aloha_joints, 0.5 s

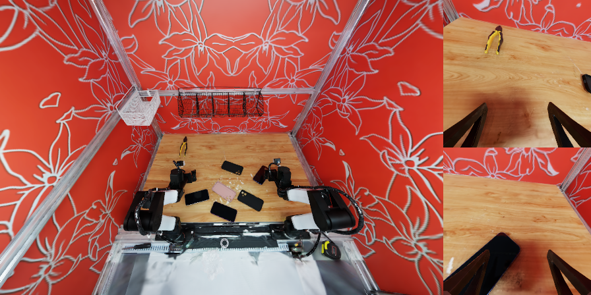R joints 8 80 17 34 8 -2, 350 -286 63, 87 -4 -48, 1 -100 10, 94. L joints -1 80 16 33 2 -9, 342 280 53, 85 -9 -52, 0 -99 16, 94. Camera -142 51 867, 65 0 -76, -1 -100 -1
[-0.020, 1.404, 0.280, 0.568, 0.041, -0.161, 1.00, 0.133, 1.400, 0.300, 0.589, 0.135, -0.035, 1.00]

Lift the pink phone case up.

[0.009, 1.406, 0.338, 0.780, 0.730, -0.897, 1.00, 0.615, 1.338, 0.721, -0.328, 0.096, 0.021, 1.00]
